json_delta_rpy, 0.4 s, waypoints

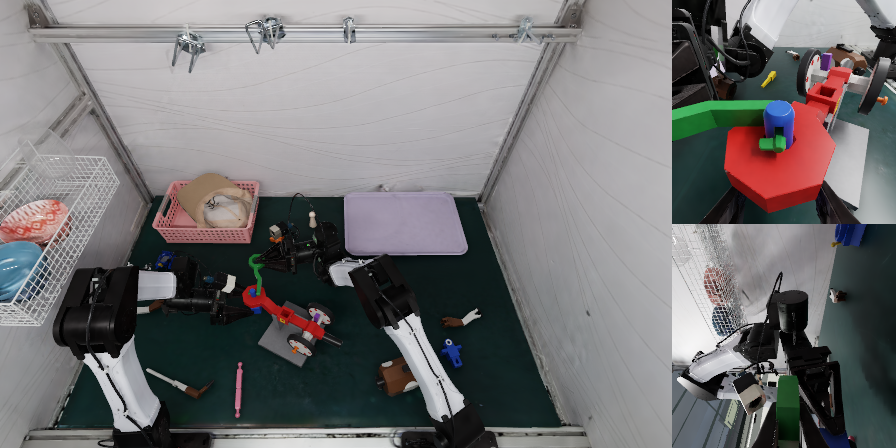R 407 131 125, -29 96 5, -2 5 -100, 14. L 311 154 79, 6 -97 -23, -100 -6 0, 48. Camera -125 -61 900, 65 -1 -76, -1 -100 0

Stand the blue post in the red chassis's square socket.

{"right": {"position": {"x": -2.0, "y": 0.0, "z": 2.0}, "rotation": {"roll": -0.2, "pitch": -0.2, "yaw": 0.6}, "grip": 0.29}, "left": {"position": {"x": 0.2, "y": 0.1, "z": -0.8}, "rotation": {"roll": 0.2, "pitch": 0.3, "yaw": -0.3}, "grip": 0.69}}
